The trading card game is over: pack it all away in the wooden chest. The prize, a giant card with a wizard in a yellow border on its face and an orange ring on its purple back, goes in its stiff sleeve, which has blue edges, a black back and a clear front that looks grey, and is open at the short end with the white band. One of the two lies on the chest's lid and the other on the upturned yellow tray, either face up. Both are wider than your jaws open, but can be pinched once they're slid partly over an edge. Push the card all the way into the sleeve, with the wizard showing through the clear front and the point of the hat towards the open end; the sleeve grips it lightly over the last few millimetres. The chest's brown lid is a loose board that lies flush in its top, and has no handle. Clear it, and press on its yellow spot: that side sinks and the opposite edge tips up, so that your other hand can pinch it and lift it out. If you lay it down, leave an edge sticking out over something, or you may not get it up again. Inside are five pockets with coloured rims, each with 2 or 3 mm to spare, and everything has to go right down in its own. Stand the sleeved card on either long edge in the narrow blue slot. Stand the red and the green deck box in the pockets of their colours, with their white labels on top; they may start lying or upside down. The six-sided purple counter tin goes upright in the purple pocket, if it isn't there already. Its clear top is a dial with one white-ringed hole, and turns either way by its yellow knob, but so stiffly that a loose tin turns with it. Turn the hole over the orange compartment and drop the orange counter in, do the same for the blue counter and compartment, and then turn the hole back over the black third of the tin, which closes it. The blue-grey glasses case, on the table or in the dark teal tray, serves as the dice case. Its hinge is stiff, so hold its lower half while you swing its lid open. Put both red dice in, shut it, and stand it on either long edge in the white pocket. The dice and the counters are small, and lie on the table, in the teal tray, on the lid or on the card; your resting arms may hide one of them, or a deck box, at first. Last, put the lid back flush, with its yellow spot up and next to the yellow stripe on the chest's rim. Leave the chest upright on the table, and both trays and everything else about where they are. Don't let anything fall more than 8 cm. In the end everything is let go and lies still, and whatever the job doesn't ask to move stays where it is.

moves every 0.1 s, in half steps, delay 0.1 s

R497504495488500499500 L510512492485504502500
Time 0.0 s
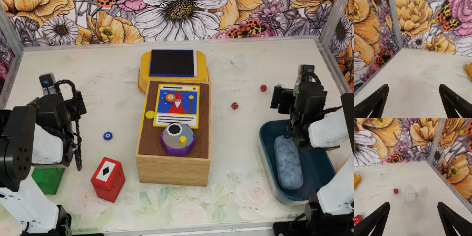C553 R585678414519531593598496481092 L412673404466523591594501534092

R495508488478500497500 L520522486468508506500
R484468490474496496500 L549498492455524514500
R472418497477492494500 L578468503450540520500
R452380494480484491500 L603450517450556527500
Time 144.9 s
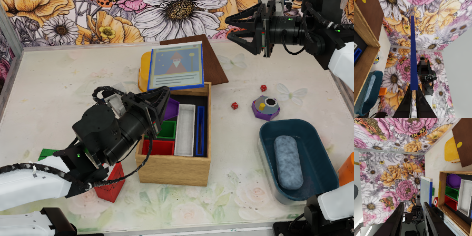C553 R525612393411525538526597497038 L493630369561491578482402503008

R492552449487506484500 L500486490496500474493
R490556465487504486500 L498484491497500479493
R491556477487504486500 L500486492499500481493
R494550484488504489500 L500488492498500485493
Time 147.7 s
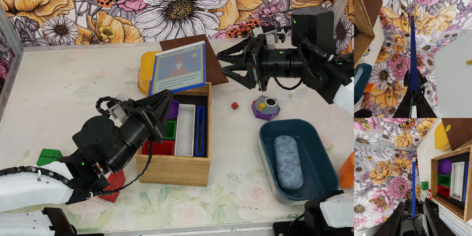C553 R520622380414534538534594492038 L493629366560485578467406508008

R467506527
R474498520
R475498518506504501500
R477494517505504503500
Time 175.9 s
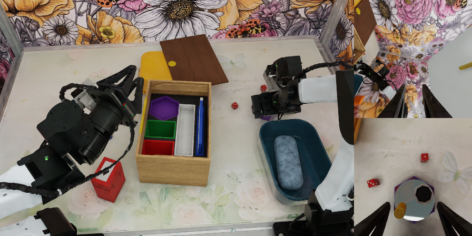C553 R569698411492586551599499516091 L477615367546485587466406502032

R502510500
R502506500
R502506500
R502508499
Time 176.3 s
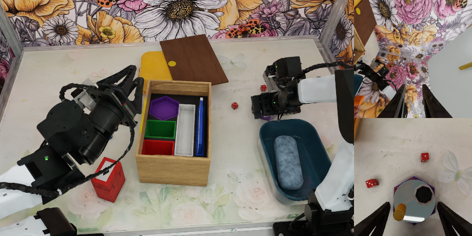C553 R569699411492586551599499516091 L477615367546485587466406502032

R502508499
R502506499
hold
hold
hold
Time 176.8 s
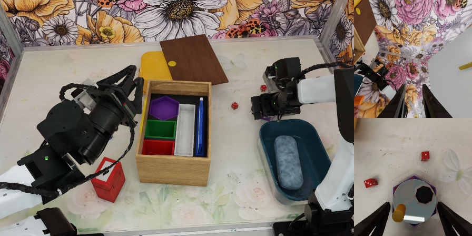C553 R569699411492586551599499516091 L477615367546485587466406502032

R500500500498500500460
R500500500498500500460
R500500500498500500460
R500500500500500500460
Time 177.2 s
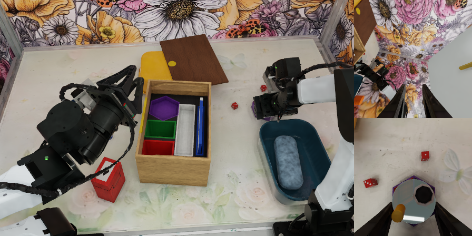C553 R569699411493586551599499516075 L477615367546485587466406502032

R500500500500500500460
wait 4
R500496492494500499490
R500492482488500497490
R499462479484500496490
R496434476483498496490
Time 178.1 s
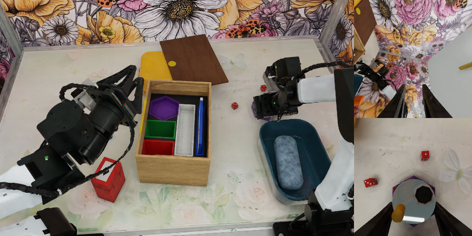C553 R569699410493587549599499516076 L477615367546485587466406502032

R481396487487492495490
R467360502493488494490
R439346512500478494490
R420352507500472494490
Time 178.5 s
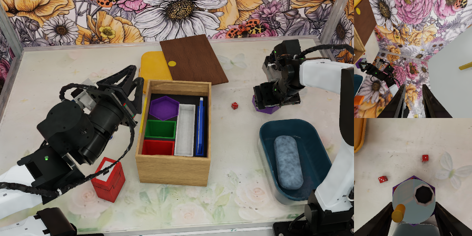C553 R565684412493590542598499520076 L477615367546485587466406502032

R405376493496466491490
R397394485493464488490
R404426480491466485490
R416452475489468485490
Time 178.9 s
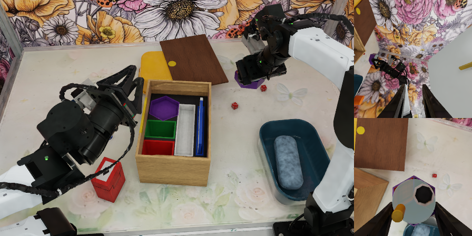C553 R549666415487590542594497535076 L477615367546485587466406502032

R429462472491472485490
R456468479495480488490
R451464482499478489490
R441464479500476490490
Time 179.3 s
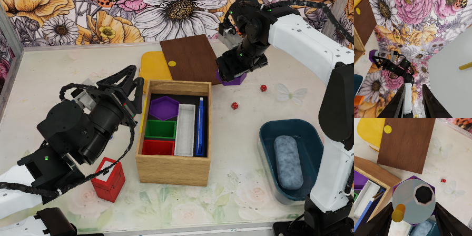C553 R537661412486593535587495548076 L477615367546485587466406502032

R423462479500472490490
R439468479502476492490
R442470475500478492490
R444472470500476492490
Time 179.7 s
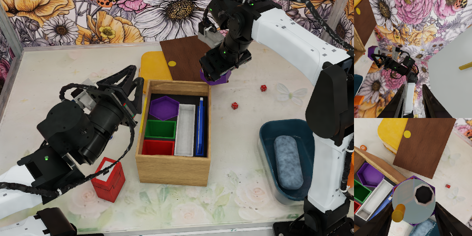C553 R525658410485593533581493558076 L477615367546485587466406502032

R429468470502474490490
R441472471502476492490
R442476467502476492490
R443478465504476493490
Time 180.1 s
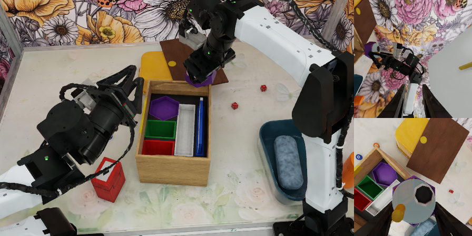C553 R513656405483594530572491568076 L477615367546485587466406502032

R432478460504474493490
R446478468505478495490
R442486467507478498490
R442494467509478498490
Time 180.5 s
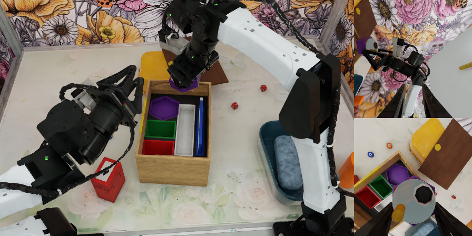C553 R504655401482594528565490575076 L477615367546485587466406502032

R443494473508480500490
R443512482510482502490
R449526491511486505490
R467518500511492505490
